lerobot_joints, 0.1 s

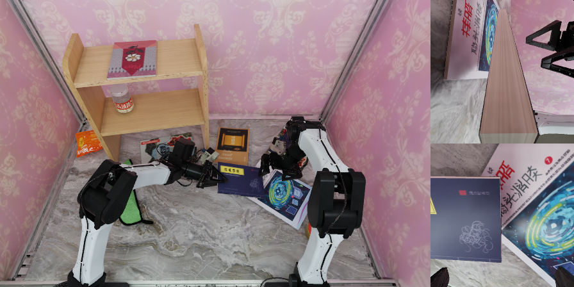R joints -1 108 91 -74 -20 -3, 350 -258 115, -2 34 -94, 2 -94 -34, 89. L joints -31 125 78 9 64 -55, 344 -89 93, -18 -94 -28, -4 -28 96, 11. Camera -121 -53 877, 63 0 -78, 0 -100 0
{"right_j1.pos": -1.4, "right_j2.pos": 107.8, "right_j3.pos": 91.0, "right_j4.pos": -74.1, "right_j5.pos": -19.9, "right_j6.pos": -2.9, "right_grip.pos": 97, "left_j1.pos": -31.4, "left_j2.pos": 125.3, "left_j3.pos": 77.8, "left_j4.pos": 9.0, "left_j5.pos": 63.6, "left_j6.pos": -55.4, "left_grip.pos": 12}

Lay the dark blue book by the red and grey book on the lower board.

{"right_j1.pos": -1.4, "right_j2.pos": 107.2, "right_j3.pos": 90.9, "right_j4.pos": -73.8, "right_j5.pos": -20.1, "right_j6.pos": -2.7, "right_grip.pos": 97, "left_j1.pos": -31.6, "left_j2.pos": 125.8, "left_j3.pos": 78.3, "left_j4.pos": 9.2, "left_j5.pos": 63.7, "left_j6.pos": -55.4, "left_grip.pos": 0}
